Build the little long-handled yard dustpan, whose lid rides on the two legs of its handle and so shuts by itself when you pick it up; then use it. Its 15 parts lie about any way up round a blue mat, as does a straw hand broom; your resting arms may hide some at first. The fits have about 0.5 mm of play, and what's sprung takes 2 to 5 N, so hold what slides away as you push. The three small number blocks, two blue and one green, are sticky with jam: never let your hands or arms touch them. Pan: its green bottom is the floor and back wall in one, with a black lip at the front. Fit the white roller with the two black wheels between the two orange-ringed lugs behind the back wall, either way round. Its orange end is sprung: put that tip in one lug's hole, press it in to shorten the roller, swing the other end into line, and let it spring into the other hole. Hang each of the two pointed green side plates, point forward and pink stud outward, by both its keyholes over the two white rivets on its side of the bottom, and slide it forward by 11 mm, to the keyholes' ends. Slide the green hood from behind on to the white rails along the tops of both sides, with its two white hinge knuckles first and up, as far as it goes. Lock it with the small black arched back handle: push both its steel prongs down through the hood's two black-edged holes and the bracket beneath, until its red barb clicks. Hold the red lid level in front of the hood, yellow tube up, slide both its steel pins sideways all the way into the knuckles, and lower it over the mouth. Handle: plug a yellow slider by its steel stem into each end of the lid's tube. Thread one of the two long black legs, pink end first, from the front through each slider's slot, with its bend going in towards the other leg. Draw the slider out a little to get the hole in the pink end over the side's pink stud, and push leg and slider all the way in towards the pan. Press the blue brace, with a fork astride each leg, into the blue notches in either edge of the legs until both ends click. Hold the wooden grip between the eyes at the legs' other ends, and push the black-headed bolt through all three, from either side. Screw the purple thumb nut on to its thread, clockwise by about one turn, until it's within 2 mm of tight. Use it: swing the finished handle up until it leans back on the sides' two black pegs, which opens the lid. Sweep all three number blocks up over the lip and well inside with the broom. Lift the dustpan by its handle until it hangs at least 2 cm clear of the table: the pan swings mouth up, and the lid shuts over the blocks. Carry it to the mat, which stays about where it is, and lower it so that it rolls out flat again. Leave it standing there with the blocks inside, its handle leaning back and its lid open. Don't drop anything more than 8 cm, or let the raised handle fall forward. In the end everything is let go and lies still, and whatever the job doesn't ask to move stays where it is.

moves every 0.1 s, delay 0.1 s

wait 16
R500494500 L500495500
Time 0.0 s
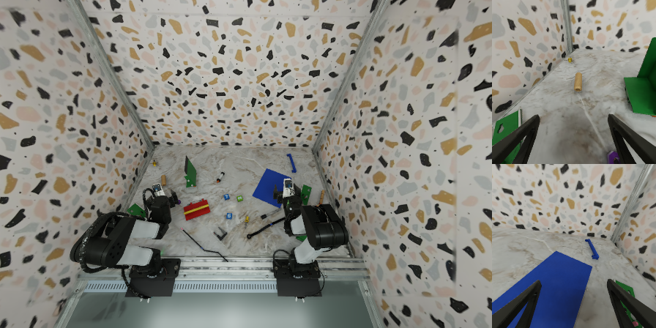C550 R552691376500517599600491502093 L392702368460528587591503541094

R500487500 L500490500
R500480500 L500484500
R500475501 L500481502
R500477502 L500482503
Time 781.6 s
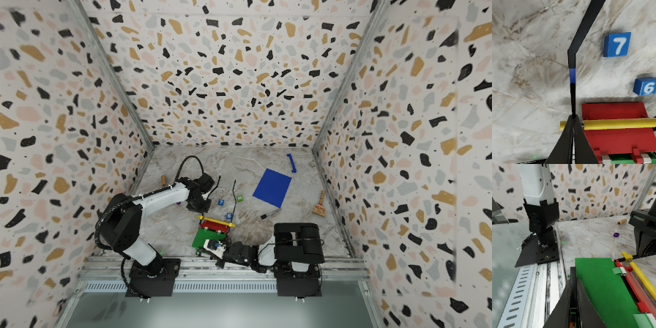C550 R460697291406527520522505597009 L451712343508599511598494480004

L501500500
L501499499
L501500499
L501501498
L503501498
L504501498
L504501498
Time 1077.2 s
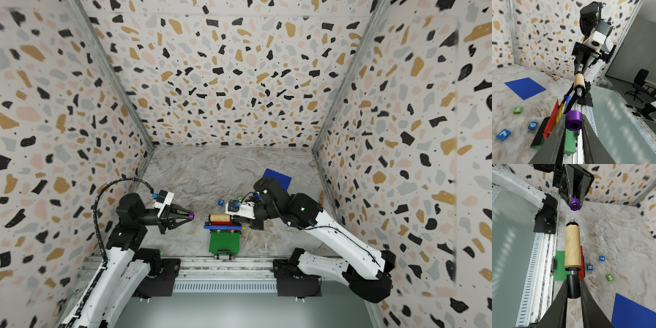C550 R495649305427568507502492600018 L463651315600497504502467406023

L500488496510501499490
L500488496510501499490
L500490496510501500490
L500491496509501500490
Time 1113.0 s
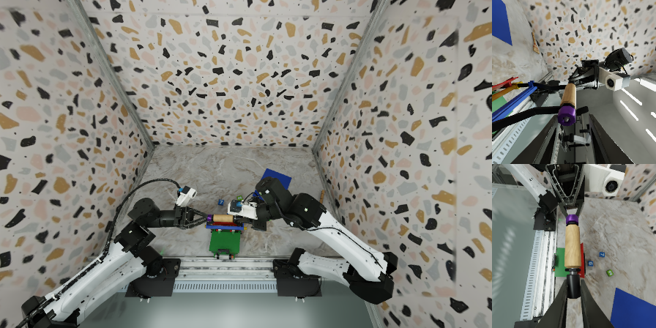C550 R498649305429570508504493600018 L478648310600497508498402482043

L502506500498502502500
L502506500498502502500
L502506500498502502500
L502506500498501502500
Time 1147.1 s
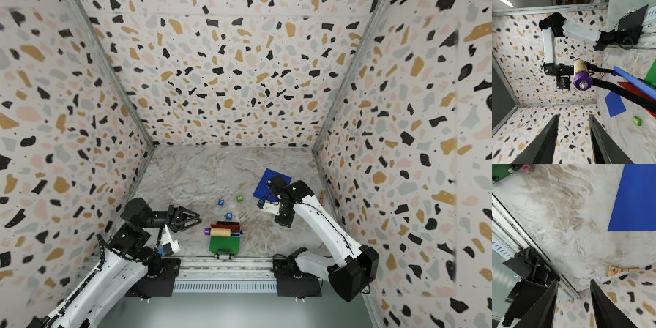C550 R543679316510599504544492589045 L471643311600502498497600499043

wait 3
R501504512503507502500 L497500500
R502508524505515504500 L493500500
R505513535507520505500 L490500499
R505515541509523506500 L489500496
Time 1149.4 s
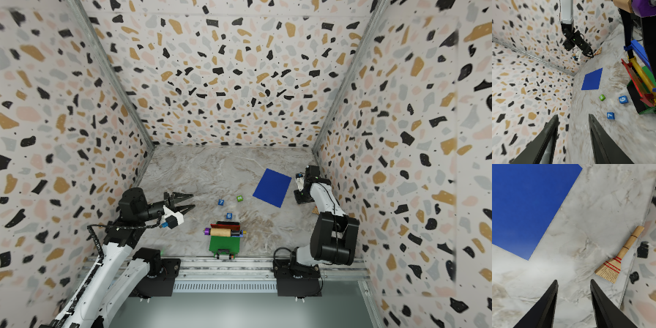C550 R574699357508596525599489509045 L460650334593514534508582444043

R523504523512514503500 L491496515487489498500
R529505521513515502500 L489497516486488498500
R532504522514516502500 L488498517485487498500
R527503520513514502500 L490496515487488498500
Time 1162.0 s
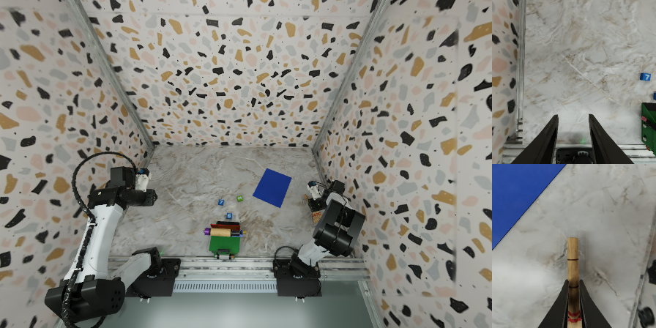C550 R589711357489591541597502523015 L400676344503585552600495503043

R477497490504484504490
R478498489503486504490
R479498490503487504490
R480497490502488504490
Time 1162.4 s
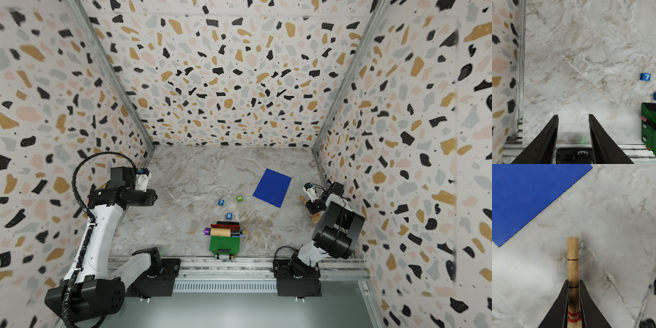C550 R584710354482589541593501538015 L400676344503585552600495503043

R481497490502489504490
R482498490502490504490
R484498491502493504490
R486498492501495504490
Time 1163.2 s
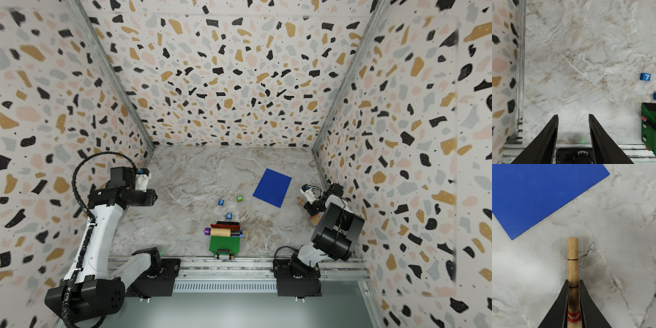C550 R582710352478589540588501547015 L400676344503585552600495503043

R490498495501497503490
R490498495501498503490
R490498494501498504490
R490498494501498504490
R490498495501498504490
R489499495501498503490
R490499495501498503490
R490498495501498503490
R491498496501498503490
R491498496501498503490
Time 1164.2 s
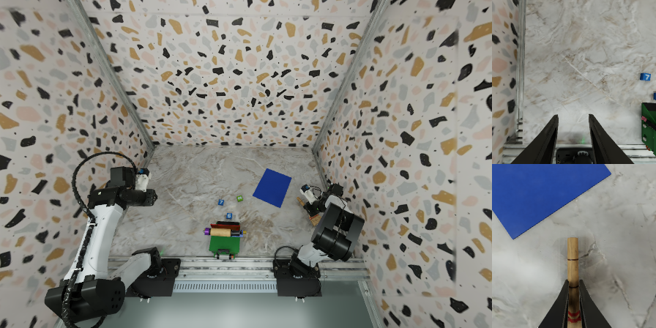C550 R581710351477589540588501547014 L400676344503585552600495503043

R491498496501498503490
R491498496501498503490
R491498496501498503490
R492498496501498503490
R494499497500498503490
R496500498
R497500498
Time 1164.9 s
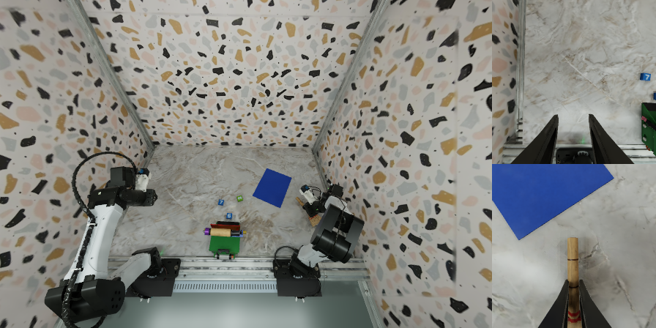C550 R580710351475588541588502548014 L400676344503585552600495503043

R498500499
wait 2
R499505500
R498510500
R498513501
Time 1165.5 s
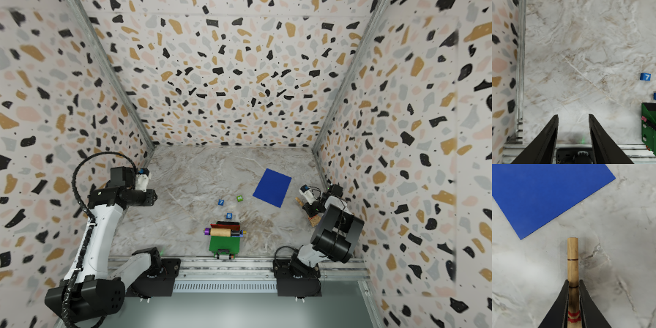C550 R579710350474588541587503549014 L400676344503585552600495503043

R498515501
R499515503499501500490
R499514503
R500514504
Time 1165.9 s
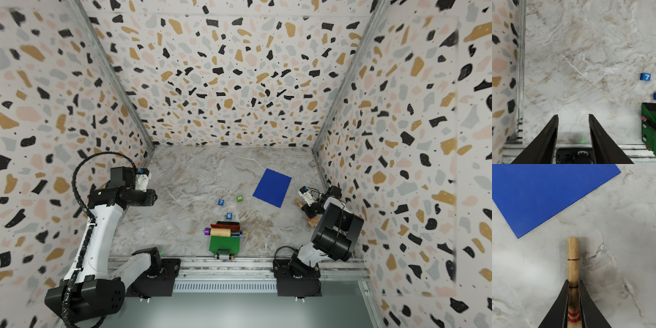C550 R579712350474588541587503549014 L400676344503585552600495503043

R501514503
R501512502
R500510502
R500507501
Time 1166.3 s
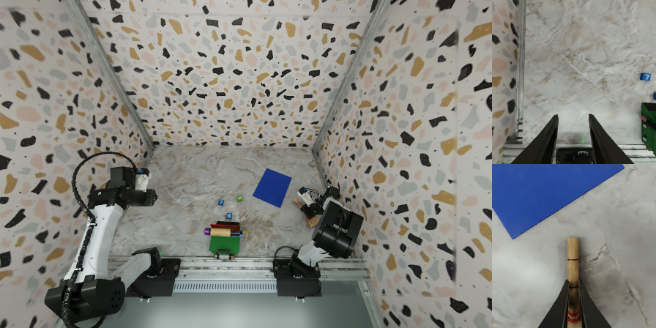C550 R579715351474587541587503549014 L400676344503585552600495503043

R500507501
R501507500
R500507499
R500507499
R500507499
R500507500
R500507500
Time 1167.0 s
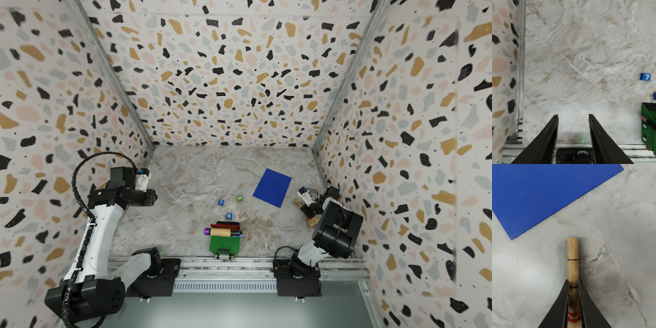C550 R579715351474587542587502549014 L400676344503585552600495503043

R500506499
R501505499
R501505499
R501504499
R501504499
R501504499
R501504499
R501504499
R501504499
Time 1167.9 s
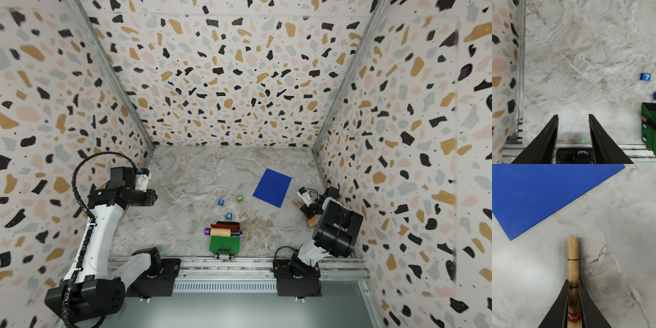C550 R578715351474587541587503549014 L400676344503585552600495503043

R501503499
R501502500
R501502500
hold
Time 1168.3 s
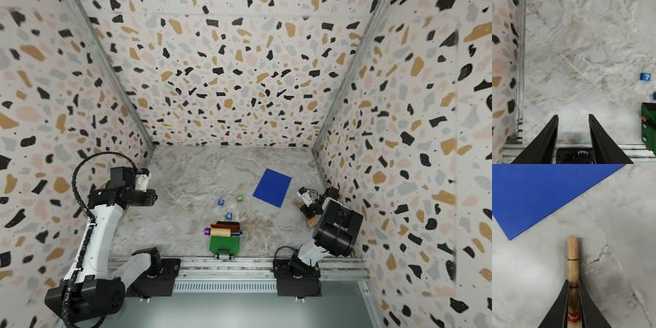C550 R578716351474587541588504548014 L400676344503585552600495503043

hold
hold
R501502500
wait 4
R501502500500500499519
R501501500500499499519
R501501500500500499516
hold
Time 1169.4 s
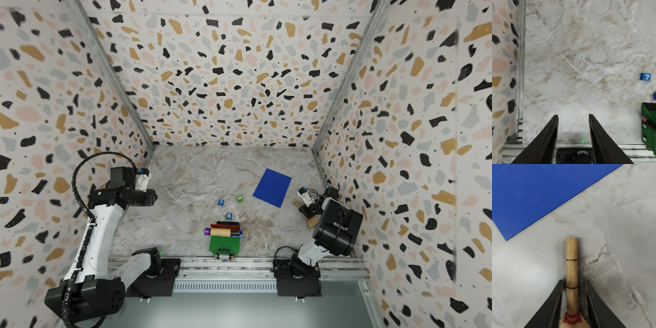C550 R579717351475588541588503548032 L400676344503585552600495503043

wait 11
R501494496
R503489493
R504484491
R505480492
R507477493
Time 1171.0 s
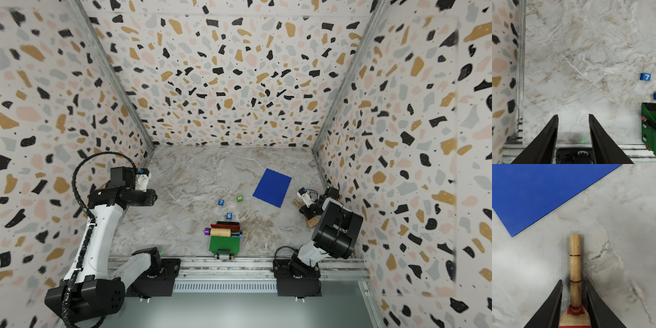C550 R578715349475588539588504548032 L400676344503585552600495503043

R507476495
R508474497
R507473498503499500500
R505478503498499500512
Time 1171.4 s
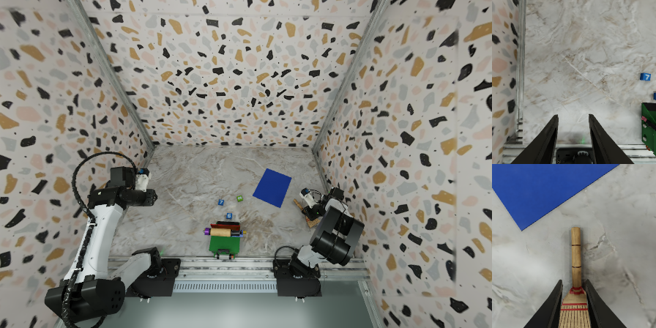C550 R580710346475589538588504547032 L400676344503585552600495503043

R502484509493499500512
R500489513489499500506
R497496513485500500500
R496498511482502499500
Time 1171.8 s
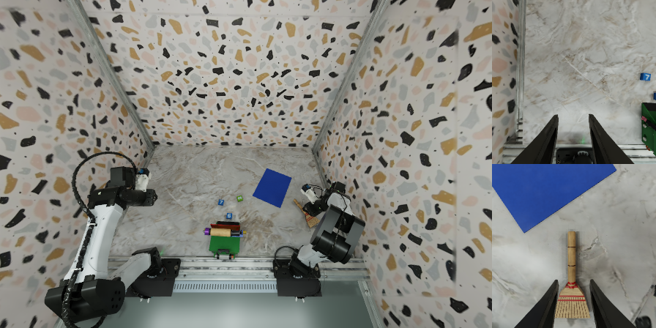C550 R581706348476592532587505549044 L400676344503585552600495503043

R496498511481503497500
R496497512480504494500
R495497512479504493500
R493497510477504490500
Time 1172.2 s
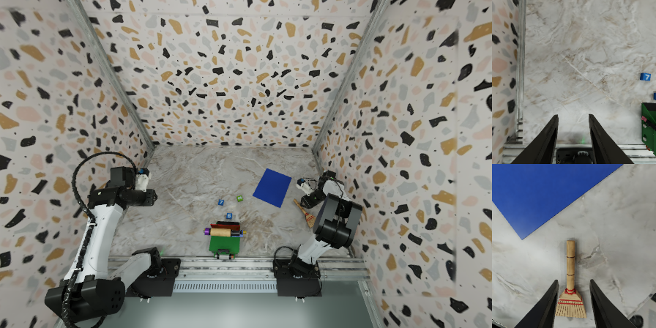C550 R579706354481597516587509549044 L400676344503585552600495503043

R492497508476504489500
R492497506478503487500
R493496504480503487500
R496496500484503488500
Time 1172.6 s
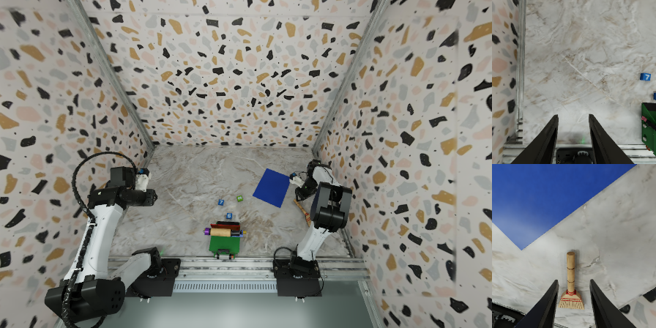C550 R575706361492600496587509548044 L400676344503585552600495503043

R498496499487503489500
R499496498489503491500
R499496500490502491500
R499497501492502493500
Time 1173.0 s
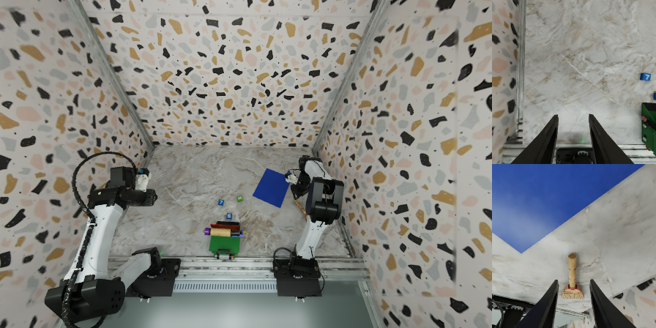C550 R573706362503599485588504547044 L400676344503585552600495503043

R498497501492501493500
R498497500492501493500
R499497500493501495500
R500497498495501497500
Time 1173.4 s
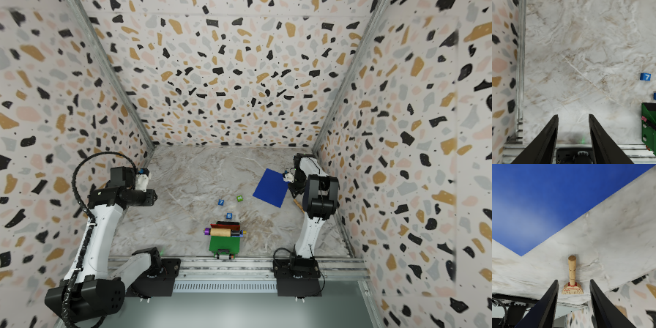C550 R571706364510598480588501548044 L400676344503585552600495503043

R502497496496502498500
R502497497497502499500
R501498498497501500500
R501498498
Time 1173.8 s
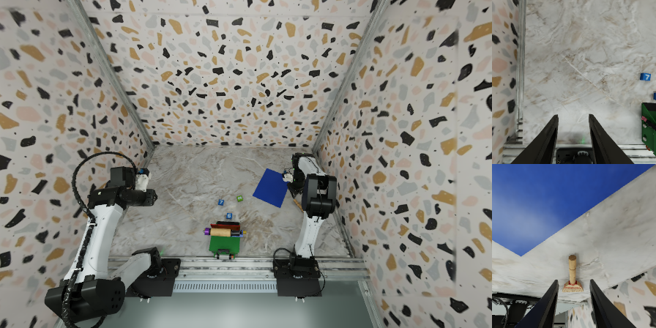C550 R571705364512597479588499547044 L400676344503585552600495503043

R501498498
R501498499
R501498499
R501498499
R501498499
R501498499
R501499498
R501500498
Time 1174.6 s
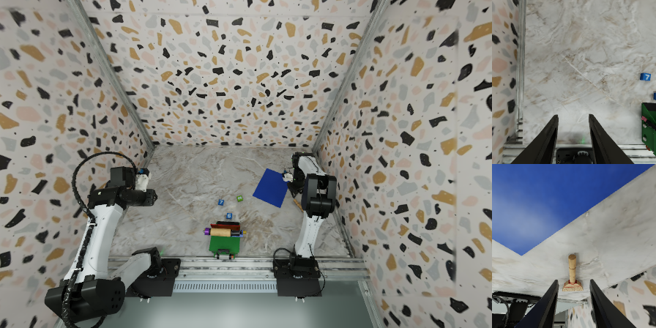C550 R571705364512597478588500547044 L400676344502585552600495503043

R500500498
hold
hold
hold
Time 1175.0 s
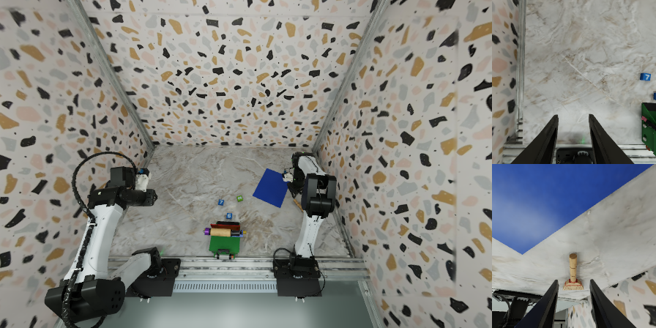C550 R571705364512596477588501547044 L400676344502585552600495503043

hold
R501505499
R501511497
R502516496501501500500
R501521495
R502521496
R502518500
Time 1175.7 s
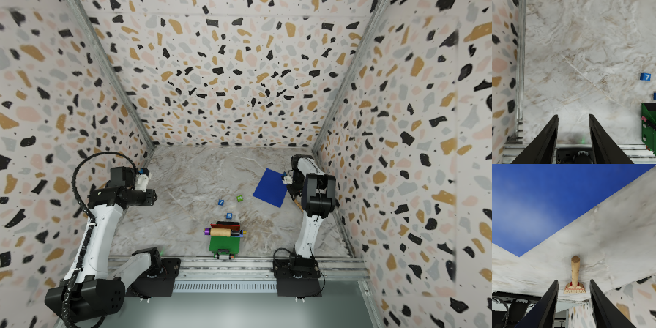C550 R571709362512596475588502547044 L400676344502585552600495503043

R503516501
R503511501
R503511500
R503512499
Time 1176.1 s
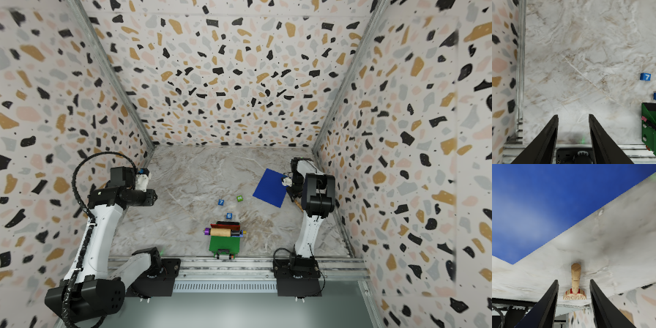C550 R571712361512596476588501547044 L400676344502585552600495503043

R503513498
R503514497
R503513498
R503510498
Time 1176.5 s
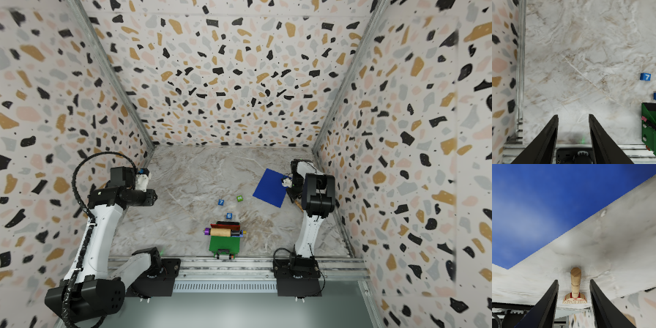C550 R571714361512597477588500547044 L400676344502585552600495503043

R503507499
R502506499
R502505498
R502505498
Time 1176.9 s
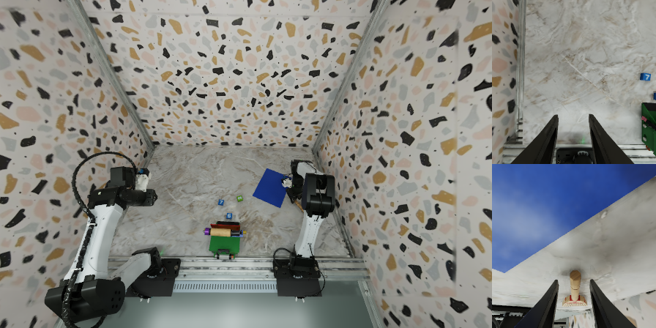C550 R572715361512597477588500547044 L400676344502585552600495503043

R502505498
R502505498
R502505498
R502505498
R502505498
R501503499
hold
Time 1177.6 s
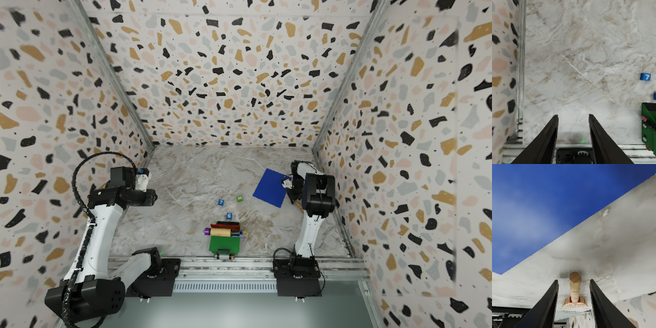C550 R572716361512597477589500546044 L400676344502585552600495503043

hold
hold
hold
R500501499500499501460
R500500499500500501460
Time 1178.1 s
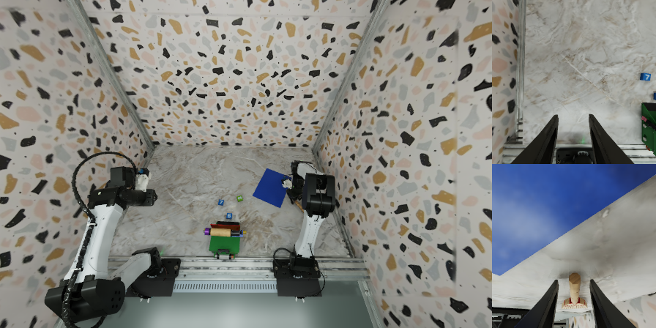C550 R572717361512597477588500547033 L400676344502585552600495503043

R500500500500500500478
R499500500500500500487
R499499500500500500487
R499499500500500500487
R499493500
R499486500
R499479500
R499473500
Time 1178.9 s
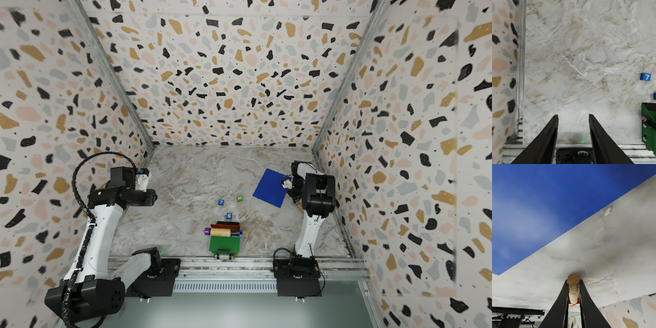C550 R572717361512597477588500547014 L400676344502585552600495503043

R500468501
R499465500
R499463500
R499461500
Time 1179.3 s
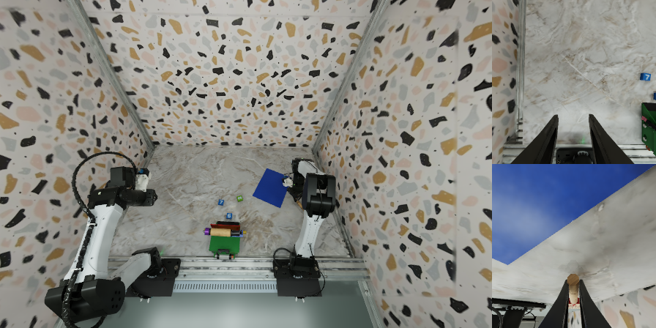C550 R572712361512596475588502547014 L400676344502585552600495503043

R493462508507499497490
R487463516510498493490
R481463524515498491490
R474461530519497489490
